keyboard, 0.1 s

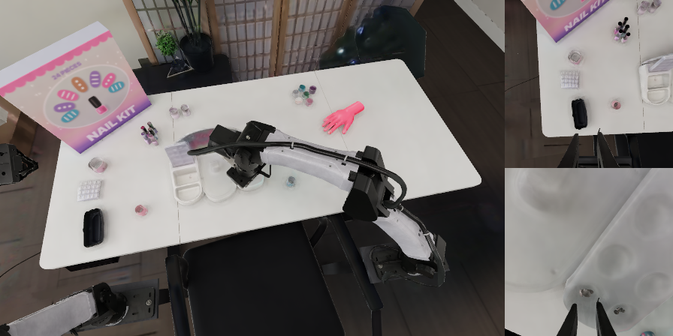R -23 669 287, -8 99 10, 66 -2 75, 16. L -442 413 200, -7 89 44, 99 1 13, 15. Camera 724, 0 90 43, 100 0 0

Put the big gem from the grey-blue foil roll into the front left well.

R> d5 r17 s3 x1 L> x1
